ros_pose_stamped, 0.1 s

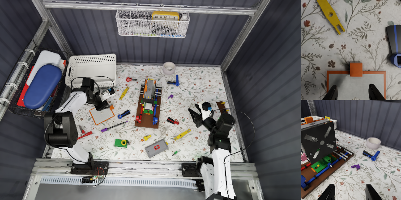R 278 -249 216, 81 54 -23, 56 -83 3, 42. L 367 253 71, 24 -36 -90, -85 -53 -2, 43. Camera -100 -15 981, 48 -1 -88, 2 -100 2
right_pose: {position: {x: 0.2782, y: -0.2492, z: 0.2161}, orientation: {x: -0.746, y: -0.236, z: -0.598, w: 0.170}}
right_gripper: {position: 0.0424}
left_pose: {position: {x: 0.3673, y: 0.2529, z: 0.0709}, orientation: {x: 0.851, y: -0.475, z: 0.200, w: 0.101}}
left_gripper: {position: 0.0431}

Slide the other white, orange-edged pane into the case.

right_pose: {position: {x: 0.2727, y: -0.2596, z: 0.2014}, orientation: {x: -0.764, y: -0.205, z: -0.589, w: 0.164}}
right_gripper: {position: 0.0423}
left_pose: {position: {x: 0.3599, y: 0.2514, z: 0.0629}, orientation: {x: 0.854, y: -0.477, z: 0.180, w: 0.108}}
left_gripper: {position: 0.0424}
